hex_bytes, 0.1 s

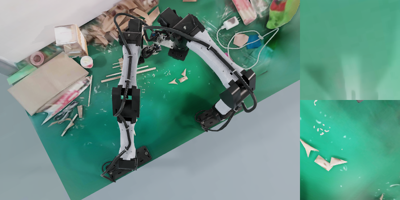R 108 1034 294, 0 100 -1, 35 0 94, 40. L -69 1208 315, 0 100 -2, 24 -2 -97, 10. Camera 1225, 0 99 10, 100 0 0

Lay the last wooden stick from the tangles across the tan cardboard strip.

8008008008008008008FC80F7E37418678237FFCD0
